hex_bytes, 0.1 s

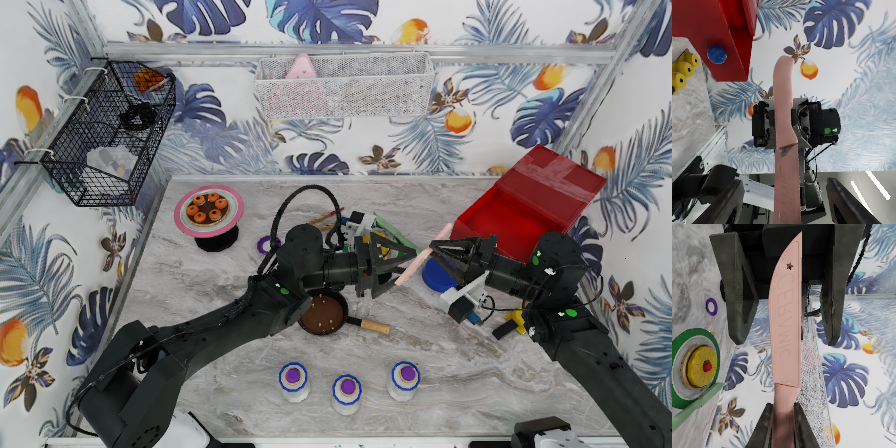R 180 575 403, -87 7 48, -5 -100 6, 15. L 124 575 372, 100 -2 9, -2 -100 -2, 62. Camera 874, 0 78 62, 100 -1 0

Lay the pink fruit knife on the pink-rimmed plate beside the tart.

800800800800800800FFF802801806800800800539
